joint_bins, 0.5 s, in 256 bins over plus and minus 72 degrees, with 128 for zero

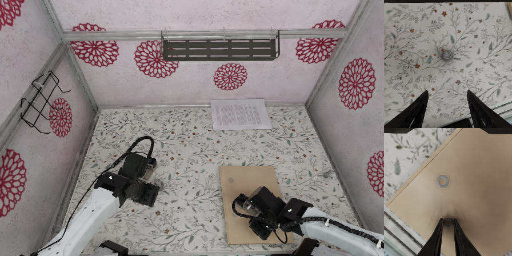R joints 45 59 26 -41 -3 -2, 128 -163 26, 17 23 -96, 74 -67 -3, 20. L joints -21 62 46 -54 1 0, 215 221 116, 34 -13 -93, -37 -93 0, 70. Camera -123 56 882, 64 0 -77, -1 -100 -1

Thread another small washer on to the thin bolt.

121 126 143 115 128 128 33 128 128 128 128 128 128 189
